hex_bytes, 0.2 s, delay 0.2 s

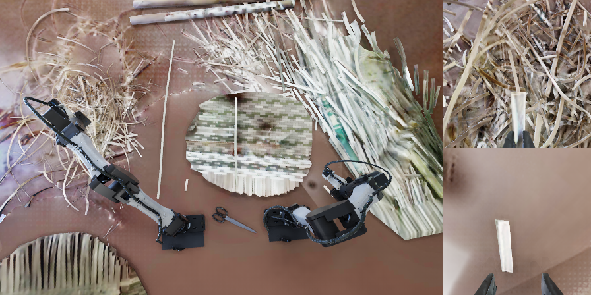R 503 1051 23, 2 100 0, 77 -1 64, 40. L -609 972 322, -42 76 49, 76 0 65, 8. Camera 1088, 1 98 20, 100 -1 0

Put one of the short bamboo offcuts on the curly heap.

8047FD7FB8058037F491B7BC8058437F98057F4FFF
